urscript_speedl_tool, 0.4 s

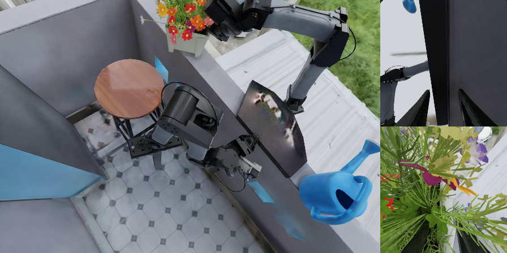R 151 524 598, -23 68 70, 90 41 -11, 43. L 326 638 192, 85 8 52, -8 100 -3, 53. Camera 769, 14 93 34, 99 -15 0

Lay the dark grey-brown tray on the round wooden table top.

speedl(in_tool([0.000, 0.000, 0.000, 0.00, 0.00, 0.00]), a=5) # right
rq_move(134) # right
speedl(in_tool([0.001, 0.001, -0.001, 0.00, 0.01, 0.00]), a=5) # left
rq_move(154) # left
